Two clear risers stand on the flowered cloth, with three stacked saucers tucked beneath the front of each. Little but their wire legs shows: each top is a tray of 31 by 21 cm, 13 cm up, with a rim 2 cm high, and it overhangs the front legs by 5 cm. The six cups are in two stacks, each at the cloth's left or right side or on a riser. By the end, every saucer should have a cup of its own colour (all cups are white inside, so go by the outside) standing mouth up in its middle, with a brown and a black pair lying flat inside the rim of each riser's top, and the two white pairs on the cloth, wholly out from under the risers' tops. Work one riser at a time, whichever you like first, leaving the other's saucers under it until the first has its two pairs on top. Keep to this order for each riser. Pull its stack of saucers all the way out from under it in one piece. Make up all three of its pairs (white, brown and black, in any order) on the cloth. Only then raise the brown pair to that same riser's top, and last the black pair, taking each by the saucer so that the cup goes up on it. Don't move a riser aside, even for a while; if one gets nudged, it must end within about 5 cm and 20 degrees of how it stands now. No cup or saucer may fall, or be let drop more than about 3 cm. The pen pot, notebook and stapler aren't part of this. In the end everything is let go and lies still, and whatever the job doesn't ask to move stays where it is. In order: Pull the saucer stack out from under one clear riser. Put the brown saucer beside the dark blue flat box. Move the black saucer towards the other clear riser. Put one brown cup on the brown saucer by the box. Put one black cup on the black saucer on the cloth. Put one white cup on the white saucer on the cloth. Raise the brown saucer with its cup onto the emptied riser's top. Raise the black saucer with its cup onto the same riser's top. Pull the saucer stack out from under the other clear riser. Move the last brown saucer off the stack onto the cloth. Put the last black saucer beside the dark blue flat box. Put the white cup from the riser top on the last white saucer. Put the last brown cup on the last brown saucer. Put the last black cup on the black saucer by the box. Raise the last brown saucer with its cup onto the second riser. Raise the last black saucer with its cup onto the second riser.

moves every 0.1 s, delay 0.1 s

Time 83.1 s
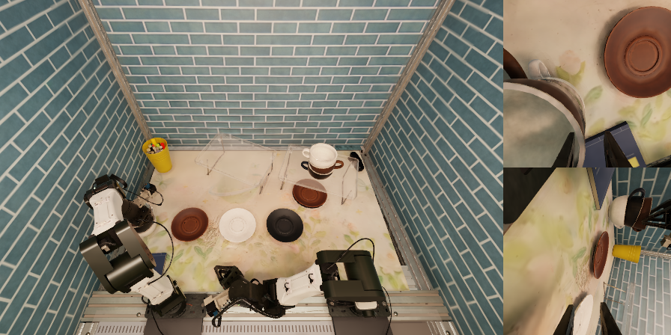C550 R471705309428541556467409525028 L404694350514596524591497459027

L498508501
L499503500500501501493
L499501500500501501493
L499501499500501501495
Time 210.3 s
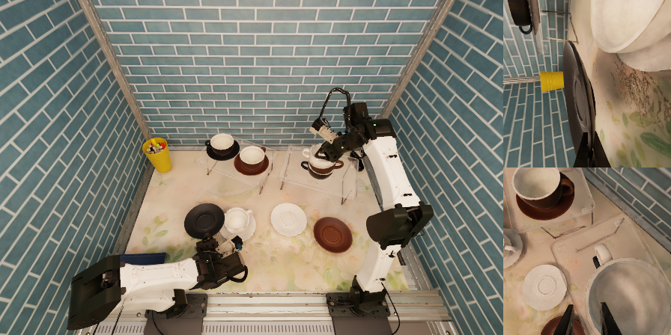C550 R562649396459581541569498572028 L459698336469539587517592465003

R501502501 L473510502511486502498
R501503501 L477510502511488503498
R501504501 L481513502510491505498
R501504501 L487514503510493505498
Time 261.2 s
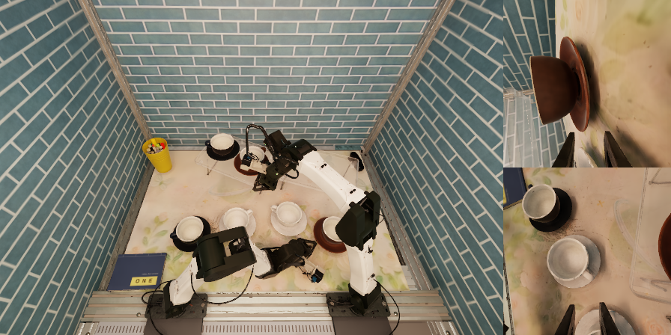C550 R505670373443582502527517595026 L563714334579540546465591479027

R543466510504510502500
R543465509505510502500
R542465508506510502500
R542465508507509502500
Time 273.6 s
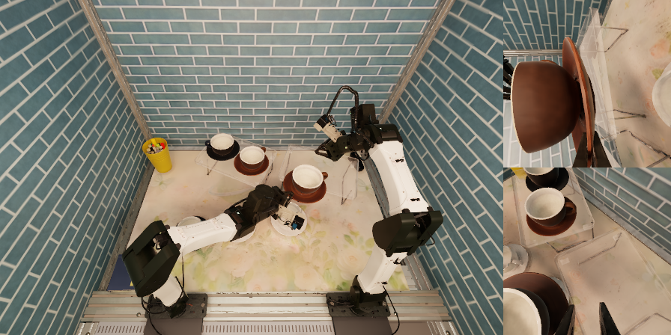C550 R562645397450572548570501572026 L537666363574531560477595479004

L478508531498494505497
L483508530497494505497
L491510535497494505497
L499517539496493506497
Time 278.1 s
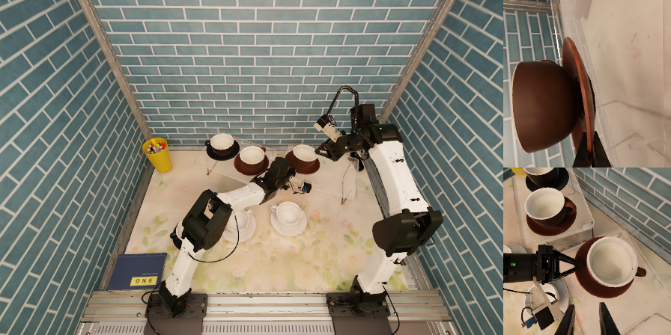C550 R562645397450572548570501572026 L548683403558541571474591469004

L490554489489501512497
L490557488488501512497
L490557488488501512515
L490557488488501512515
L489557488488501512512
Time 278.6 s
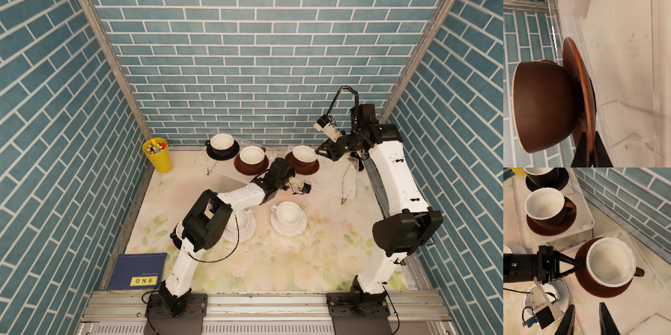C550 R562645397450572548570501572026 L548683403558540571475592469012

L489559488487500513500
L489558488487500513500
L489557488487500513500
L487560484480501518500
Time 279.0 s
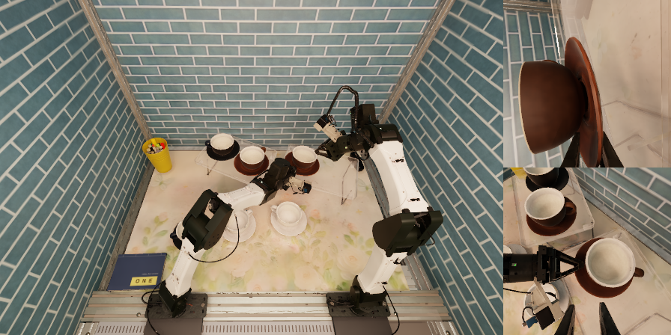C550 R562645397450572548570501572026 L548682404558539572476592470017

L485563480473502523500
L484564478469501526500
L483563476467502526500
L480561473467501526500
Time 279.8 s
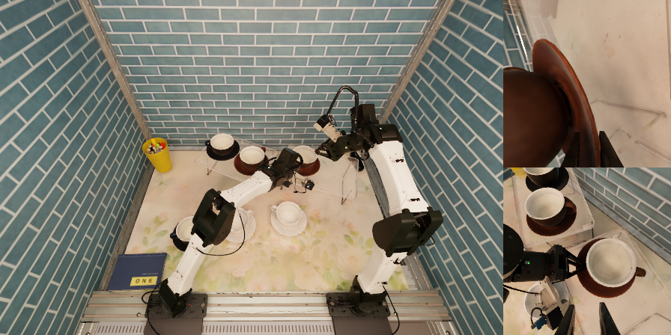C550 R562645397450572548570501572026 L549686405549564560459577451017

L479547470479501516500
L479547470481501513500
L480546472482501513500
L477535468483500512500
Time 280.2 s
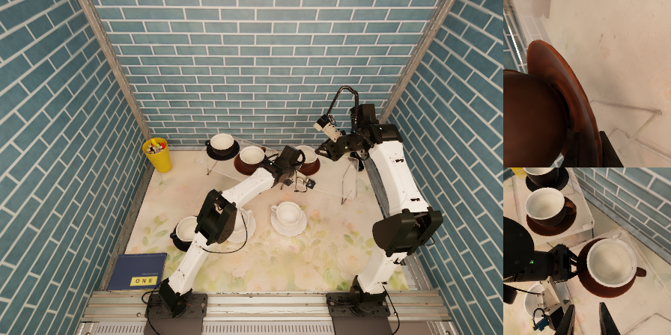C550 R562645397450572548570501572026 L550686405547567558457574449017

L475525464484500511500
L472516462486500510500
L469507462487500510500
L469499463488500509500
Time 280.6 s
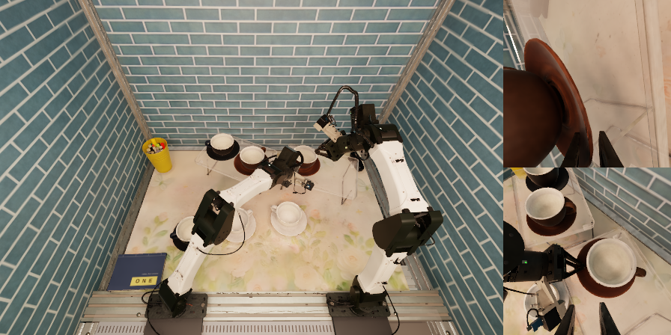C550 R562645397450572548570501572026 L547686402546568557457574448018

L469492463490499508500
L472480465492499506500
L475468469495499503500
L480465474497500501500
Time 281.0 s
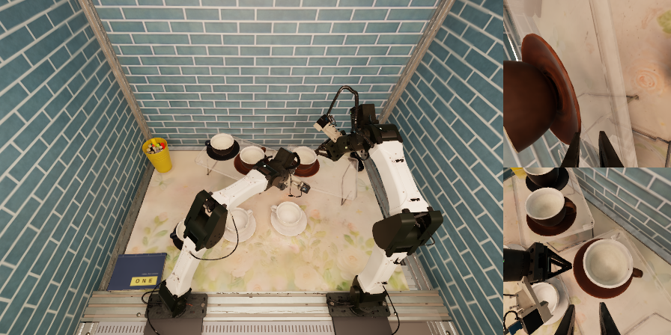C550 R562645397450572548570501572026 L542684396544571555455571445018

L480459474497499501500
L478456473497499502500
L475454470495499503500
L474451469495499503500
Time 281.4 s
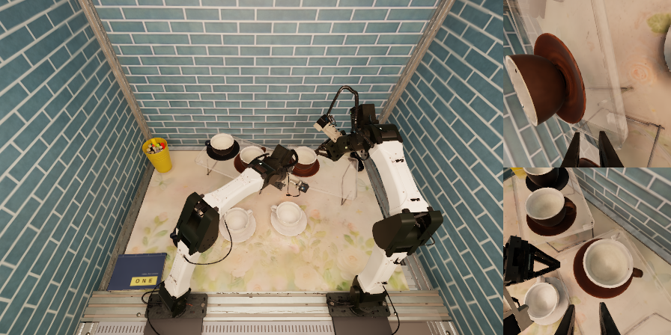C550 R562645397450572548570501572026 L538676392544572554454570445018

R500501500 L472446468496499502500
R500501499 L470444465496500502500
R501502499500499499500 L467445463495500503500
R501502499 L472457468495500503500
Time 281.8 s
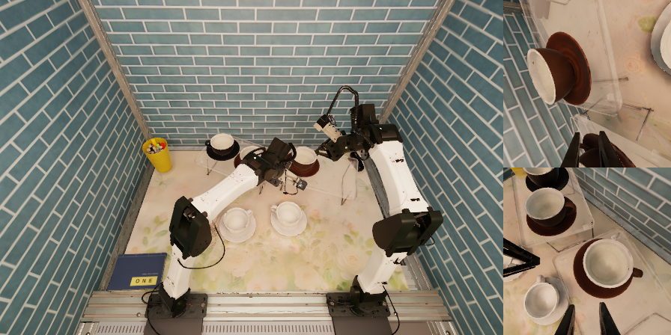C550 R562645397450572548570501572026 L533663386543572554454569444018

R488506498499494497500 L471460467496500502500
R475509496499490495500 L469462465495500503500
R465513495498486493500 L467456463496500502500
R470513496498488494500 L472460468497500501500
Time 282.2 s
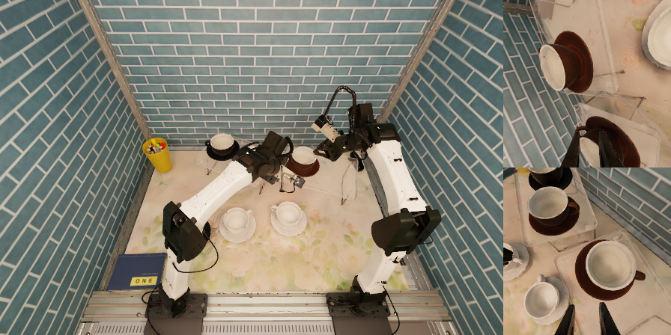C550 R556646396449573544565499576026 L529654382542574553453568443018

R470514496500488494500 L470459466
R469514496502487494500 L469460465497500501500
R461514497503485494500 L467458462497500501500
R468513499502488495500 L471465467497500501500
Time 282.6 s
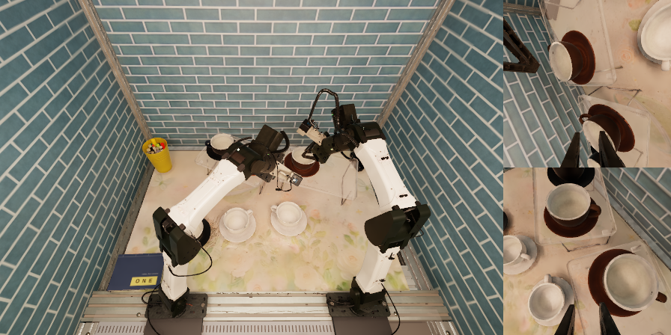C550 R545649394447576538553496584026 L524645377543573554454569444018

R468513501504489496500 L469465465
R468512500506488496500 L468465464497500501500
R461512499508486497500 L466463462498500500500
R466514499506488497500 L469468465
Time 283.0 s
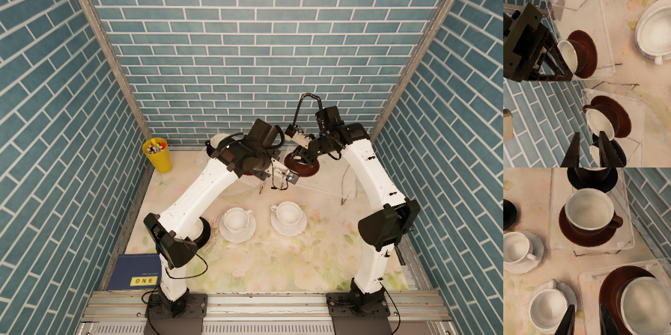C550 R536651393445576534544492589026 L521637373543572554454570444018

R466520499506488498500 L468466464499500499500
R467523500506488498500 L468464463499500499500
R461525498507486498500 L466463462499500499500
R466517498507488499500 L469470465
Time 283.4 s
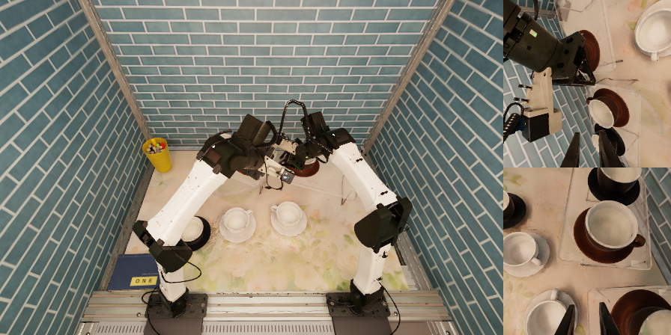C550 R526656390442575530532487594026 L516628368545569556456572446018

R467519498508488500500 L474481470
R468524498508488500500 L478491475496500502500
R463529495508486500500 L482497479496500502500
R468519495507488501500 L484497481496500502500
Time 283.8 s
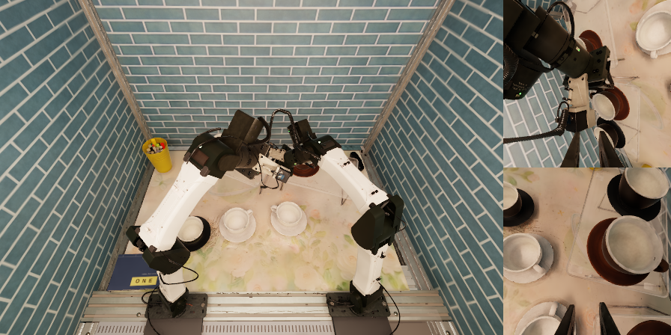C550 R516662388439574527520482596026 L513623364546568557457574448018

R468519495508488502500 L484496482497500501500
R468524494509488502500 L484496482497500501500
R464531490509486501500 L486496483497500501500
R470521491508489501500 L489499487497500501500
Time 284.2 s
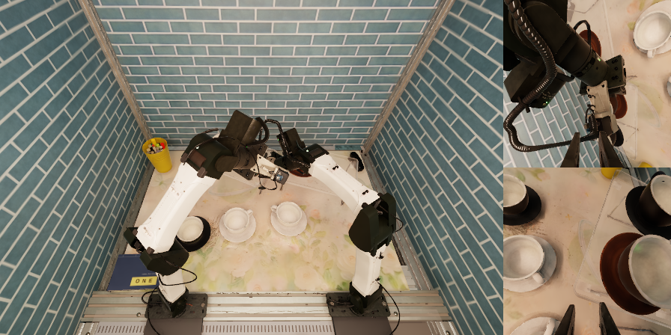C550 R507669385436573524509476597026 L511621362546568557457573447018

R469517491510489502500 L494504493496500502500
R469521491511490502500 L499506498497500501500
R466529487512489500500 L501504501
R473520490511491500500 L502504503
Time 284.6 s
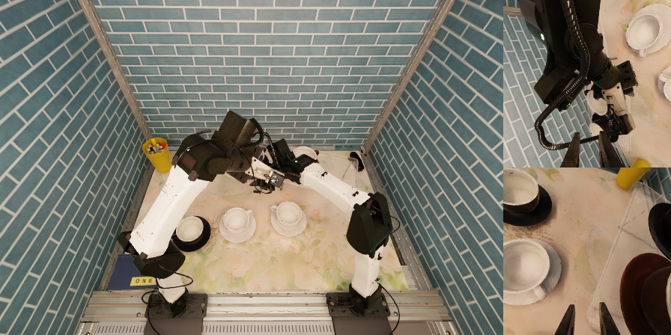C550 R498676380433571522499469595026 L508621359546569555456572446018

R472516491514493500500 L502503503
R471517491516494499500 L502503503
R470522487516494498500 L502503503
R465518481519494498500 L502503503
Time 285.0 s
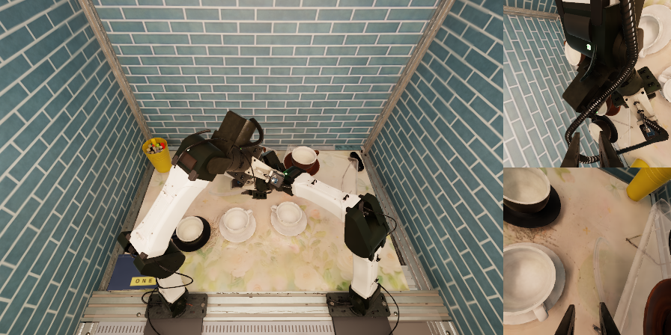C550 R490682375432569523490460591026 L508621359546569555457572446018

R464514481521496499500 L502503503
R470511486520498499500 L502503502
R470506485522499500500 L502502502
R471504485523500501500
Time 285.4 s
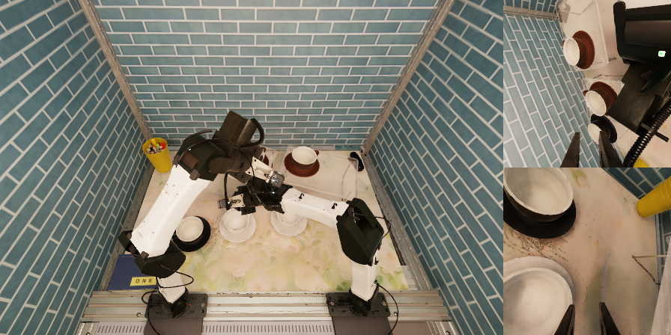C550 R479688365432567529482446582026 L508622359545570555456571445018

R474504485521500501500 L501498501
R475505480521500501500 L501498501
R476504479522501502500 L501498501
R479508478521501501500
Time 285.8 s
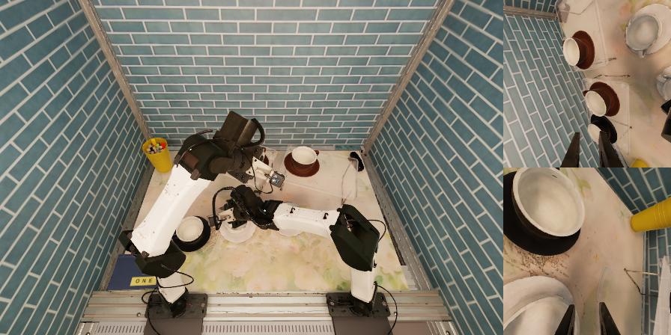C550 R470691356431561540479431569026 L509622360546570555456571445018

R482512476520500501500
R485515476520500500500
R488521475519501499500
R491516484515501500500
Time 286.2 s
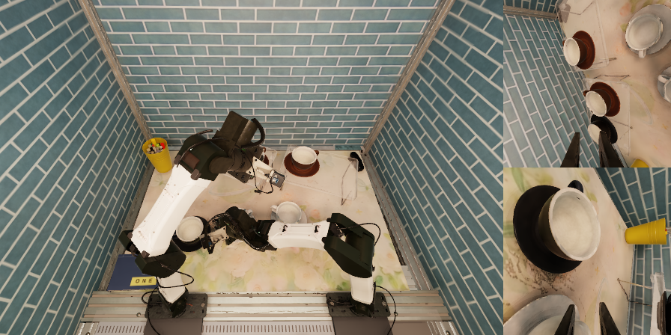C550 R465697344430555546475421555026 L509622360546570555456571445018

R492517484515501500500
R494518484517500500500
R495523480518500500500
R496528477517499498500
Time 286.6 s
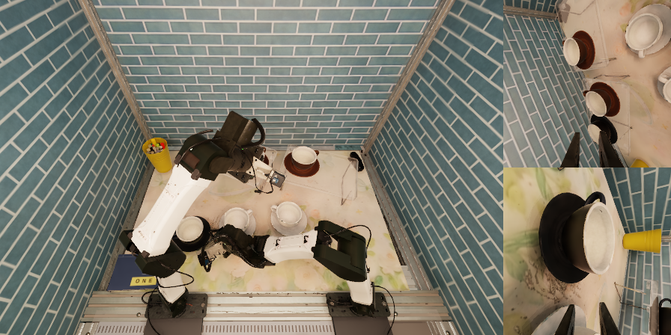C550 R463704337430550551471415544026 L509622360545570555456571445018

R497524482516499499500
R498516490515501501500
R499510494513501502500
R499508495511501502500
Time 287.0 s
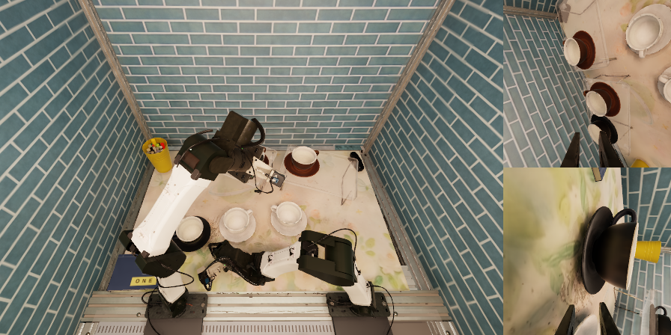C550 R462712330430546555467411532026 L509622360546570555457572445018

R500505496508501502500
R498505500506502501500
R497505504504502501500
R496505506503502501500
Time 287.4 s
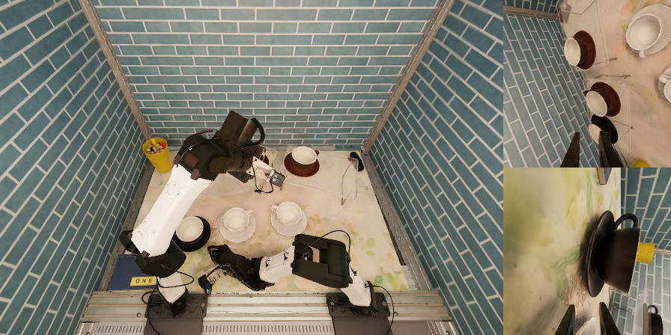C550 R461714329430543557467410528026 L509622360546570555457572445018

R493503506
R491500508502501502500
R491499508502501502500
R494500505
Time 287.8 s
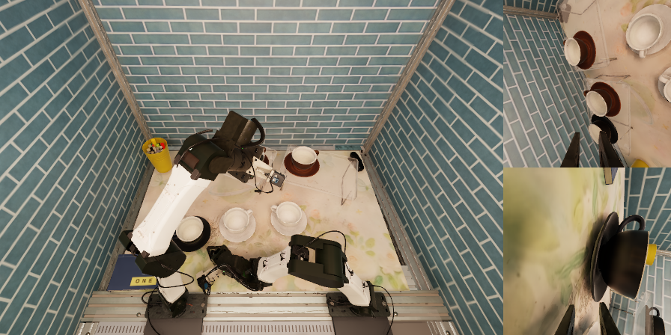C550 R459715330430543557467410527026 L509622360546570555457572445018

R497501504
R499502504
R499502504
R499502504
R499501504
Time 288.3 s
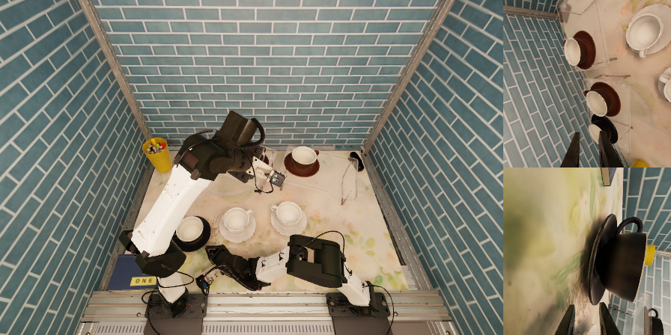C550 R459715330430542557467409526026 L509622360546570555457572445018

R499498503
R499496502
R499497502
R500498501
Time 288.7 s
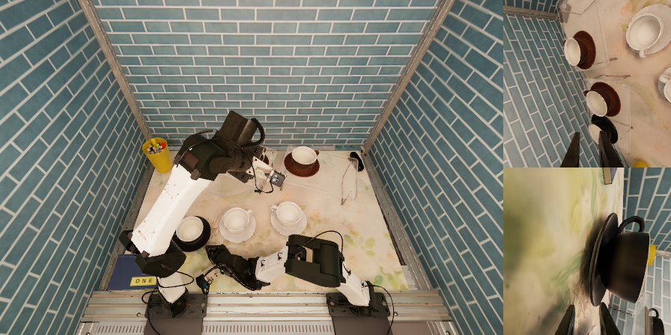C550 R458716331429542557467409526026 L509622360546570555457572445018

hold
hold
hold
R496503504
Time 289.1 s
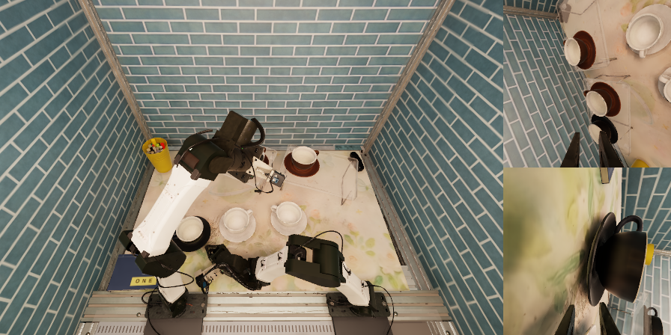C550 R458715331429541558468409526026 L509622360546570555457572445018

R492506508499500499500
R488508511
R489510510
R490511507498498497500
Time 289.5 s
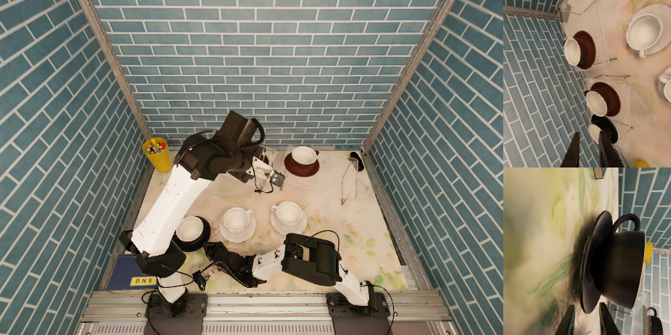C550 R455715335430539560471408526026 L509622360546570555457572445018

R490512505498497497500
R490512505498497497500
R489512505498498497500
R491500503499498499488
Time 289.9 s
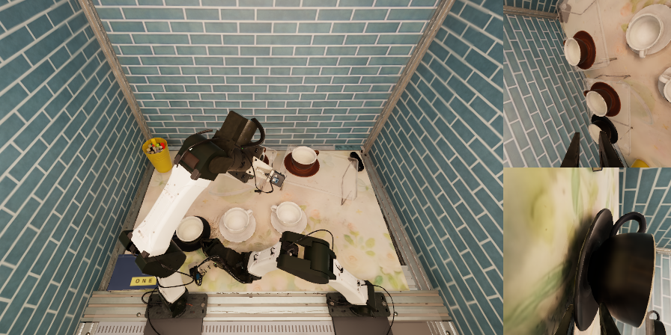C550 R452716338430539560470408526026 L509622360546570555457572445018

R492489500500498502488
R494480499500498504488
R491472500501498507495
R491471500501498507495
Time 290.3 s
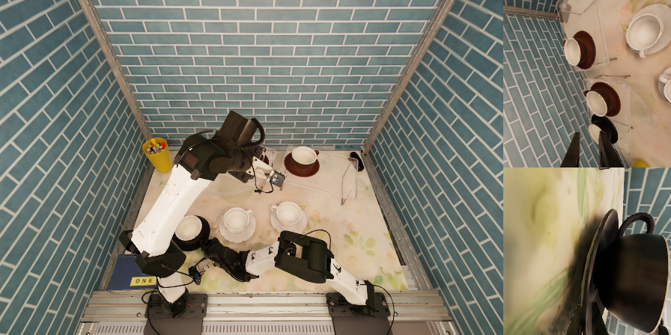C550 R451718339431541559468409526011 L509622360546570555457572445018

R491470500501498507500
R491470500501499507493
R492470500501499507495
R493472500501499506500
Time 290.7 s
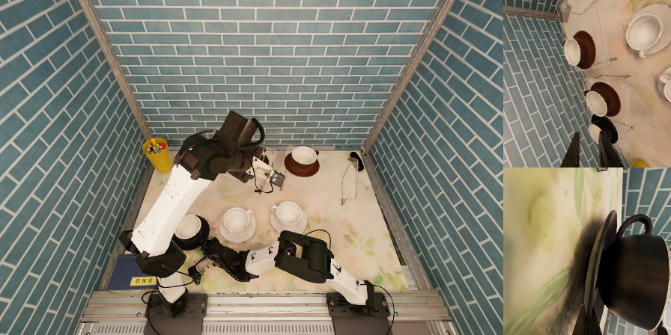C550 R450717339430540559469409526005 L509622360546570555457572445018

R494473500501498506500
R494474500501499506500
R494466501504500511497
R493458503507502517497
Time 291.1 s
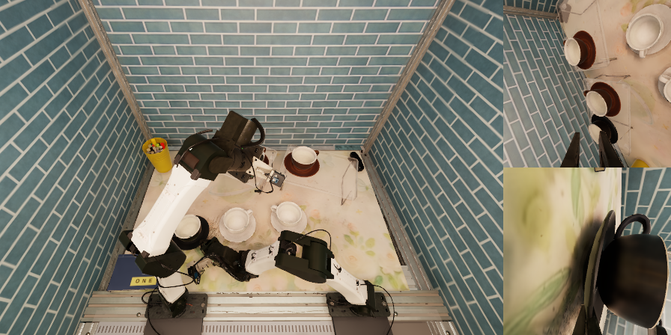C550 R450717339430541559469409526004 L509622360546570555457572445018

R492447501509502523497
R489434500512502528497
R489431500512502529497
R489430501512503529497
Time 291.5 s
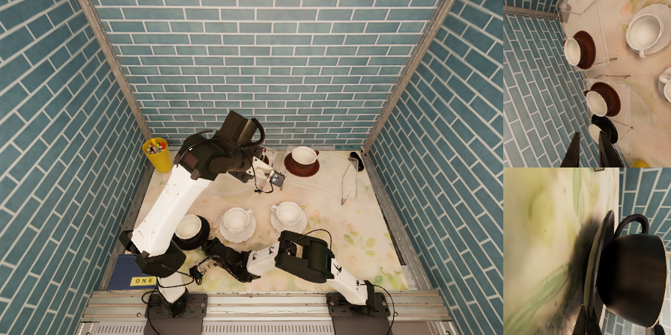C550 R451716339429537559471407523004 L509622360546570555457572445018

R491429500510503525497
R494429498508502521497
R494427498506501518497
R493422498506501518497
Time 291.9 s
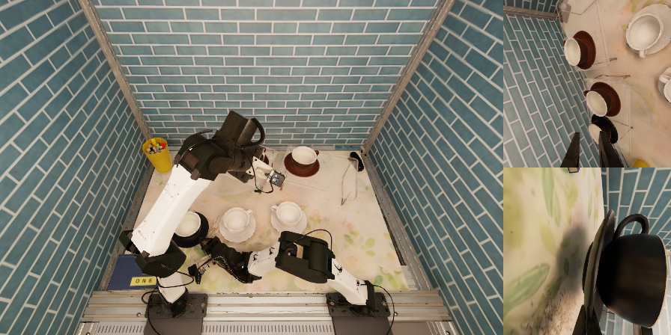C550 R451711339427530561477405519004 L509622360546570555457572445018

R492427498505501519497
R500427505505501516497
R509427512504501512497
R522426516503503510497
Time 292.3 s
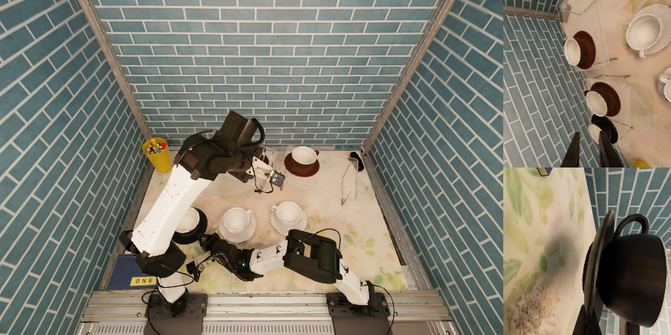C550 R451702339426528561479404518004 L509622360546570555457572445018

R531424518502506510497
R523434515503506511497
R524442511503508511497
R526450509502509510497
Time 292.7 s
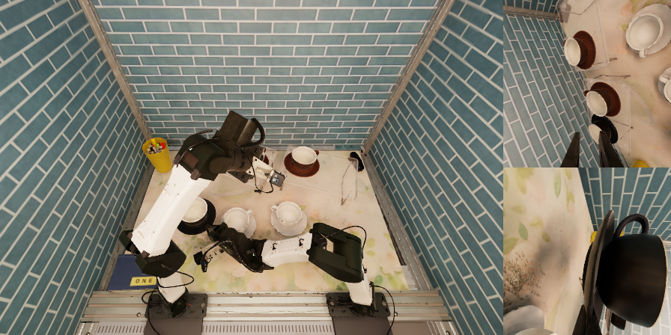C550 R461689344429530564477405520004 L509622360546570555457572445018

R526458507502509508497
R531456509502511509497
R534451512502513511497
R532452513503513512497
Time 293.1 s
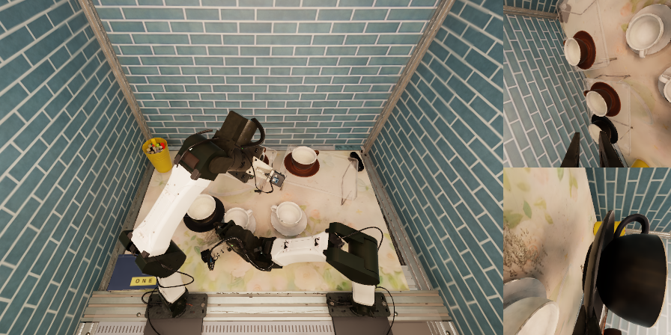C550 R469687344434536566472407522004 L509622360546570555457572445018

R534452515503514512497
R533455515503514512497
R533459513503513511497
R523464511503511511497
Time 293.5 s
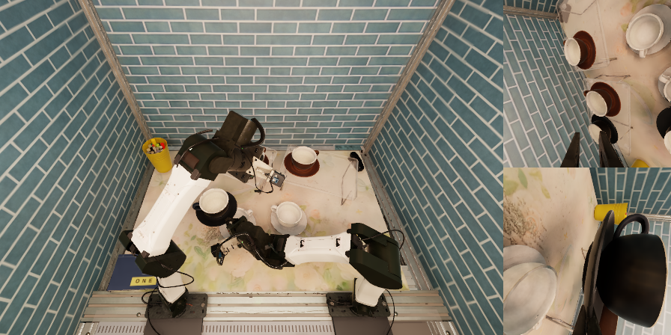C550 R480682346441537571472407526004 L509622360546570555457572445018

R518466511504510511497
R515468510504509511497
R516469509504508511497
R516468509504509511497
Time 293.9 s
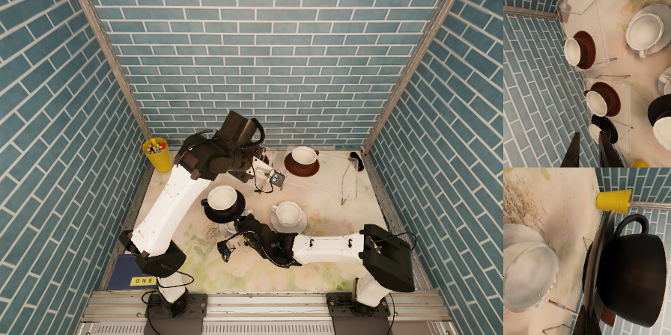C550 R487681347446540574471408528004 L509622360546570555457572445018

R513467510505509512497
R511466510505508513497
R510468509505508513497
R510469509505508512497
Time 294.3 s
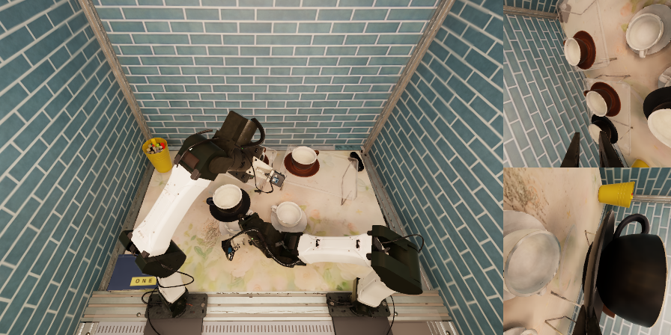C550 R491680348449540576471409529004 L509622360546570555457572445018

R509468509505508512497
R506468509505507512497
R504469508505506513497
R502470508505506513497
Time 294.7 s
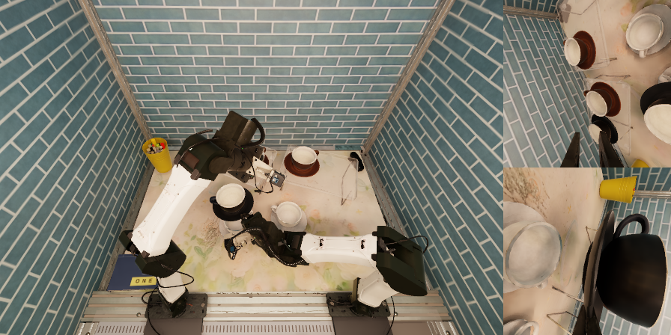C550 R493679349450541576471409530004 L509622360546570555457572445018

R501471507505506513497
R500471507506506513497
R500470507506505513497
R499471507506505513497
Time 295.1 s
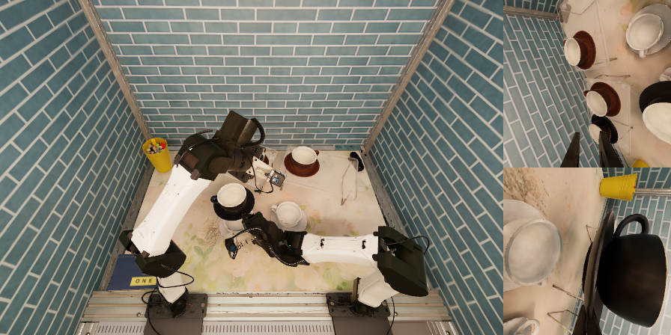C550 R494679349451541577472409530004 L509622360546570555457572445018

R497473506505503512497
R495478505504502511497
R495484503503501508497
R496490502502500505497
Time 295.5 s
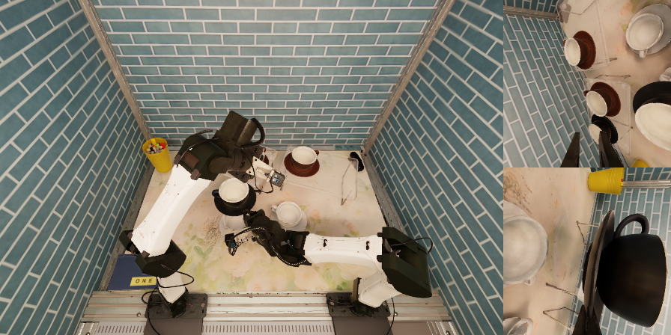C550 R494673350451534580480406528004 L509622360546570555457572445018

R496494501501499503497
R497497500
R498499500
hold
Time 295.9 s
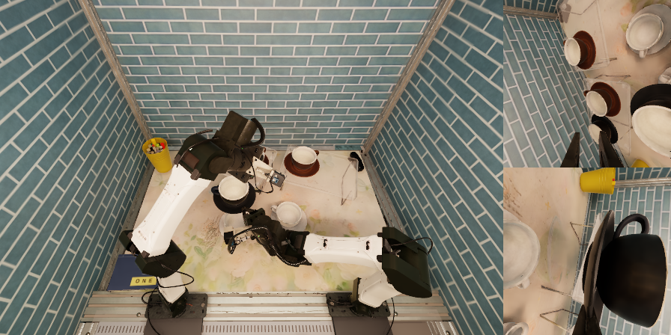C550 R494672351450531581483405527004 L509622360546570555457572445018

R498501499
R498501499
R498501499
R498501499
R498501499
hold
